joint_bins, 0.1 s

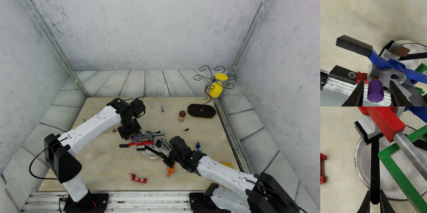R joints 41 69 29 -7 -14 -14, 206 -66 84, 33 62 -71, 88 -48 0, 15. L joints -38 106 102 -85 0 -70, 271 92 175, 1 0 -100, 53 -85 1, 35. Camera -55 -55 792, 66 -1 -75, -1 -100 0

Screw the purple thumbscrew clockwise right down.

128 128 128 128 128 128 0 128 128 128 128 128 91 87
